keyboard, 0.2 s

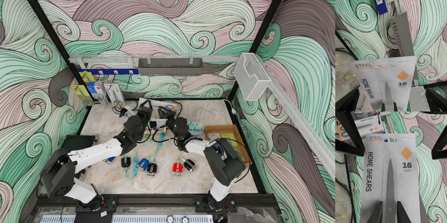R -48 615 529, -58 -13 81, 27 -96 4, 19. L -122 584 513, 14 4 99, 33 -95 -1, 95. Camera 883, -1 77 64, 100 1 0

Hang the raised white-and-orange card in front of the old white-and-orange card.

R> x6 L> d1 r1
